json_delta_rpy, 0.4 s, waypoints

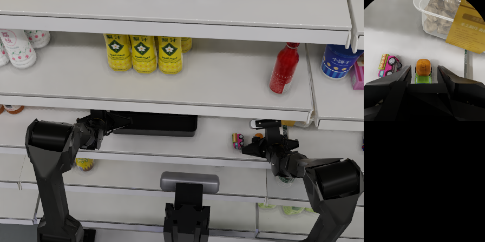R 343 -205 61, 66 13 -74, 20 -98 0, 37. L 408 256 39, 71 -6 -70, -2 99 -11, 28. Camera -255 -9 1248, 48 3 -88, 7 -100 0

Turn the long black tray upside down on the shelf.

{"right": {"position": {"x": 0.4, "y": 0.0, "z": 0.3}, "rotation": {"roll": 0.0, "pitch": -0.1, "yaw": 0.0}, "grip": 0.42}, "left": {"position": {"x": 3.1, "y": -0.1, "z": 5.9}, "rotation": {"roll": 0.0, "pitch": -1.4, "yaw": 0.0}, "grip": 0.00}}
